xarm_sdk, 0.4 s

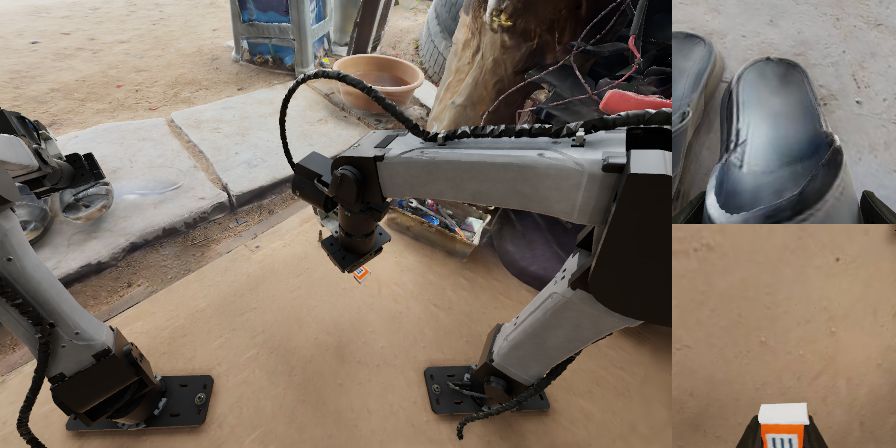R 193 -61 95, 10 -7 -99, 55 -83 11, 24. L 458 580 73, 67 32 -67, 48 -87 7, 89. Camera -93 8 541, 65 -7 -75, -4 -100 5
right.set_servo_cartesian([193.3, -61.1, 95.4, 173.7, -2.5, 33.8])
right.set_gripper_position(217)
left.set_servo_cartesian([458.2, 579.5, 72.7, 173.8, -47.7, 33.4])
left.set_gripper_position(814)

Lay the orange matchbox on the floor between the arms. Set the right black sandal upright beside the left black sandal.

right.set_servo_cartesian([159.2, 9.9, 49.9, 180.0, 0.6, 49.6])
right.set_gripper_position(165)
left.set_servo_cartesian([475.1, 587.0, 63.1, 173.3, -53.1, 23.2])
left.set_gripper_position(765)
